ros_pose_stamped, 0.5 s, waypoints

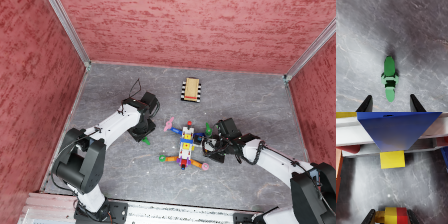R 268 -105 22, 9 42 -90, 98 -19 1, 35. L 310 180 51, 0 1 -100, 72 -69 0, 44. Camera 25 54 827, 47 3 -88, 8 -100 1
right_pose: {position: {x: 0.2676, y: -0.1050, z: 0.0215}, orientation: {x: -0.752, y: -0.621, z: -0.174, w: 0.137}}
right_gripper: {position: 0.0353}
left_pose: {position: {x: 0.3097, y: 0.1801, z: 0.0512}, orientation: {x: -0.920, y: -0.392, z: -0.003, w: 0.003}}
left_gripper: {position: 0.0440}

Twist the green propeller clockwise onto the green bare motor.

right_pose: {position: {x: 0.2617, y: -0.1286, z: 0.0522}, orientation: {x: -0.879, y: -0.452, z: -0.113, w: 0.099}}
right_gripper: {position: 0.0234}
left_pose: {position: {x: 0.3096, y: 0.1803, z: 0.0509}, orientation: {x: -0.920, y: -0.392, z: -0.003, w: 0.003}}
left_gripper: {position: 0.0429}
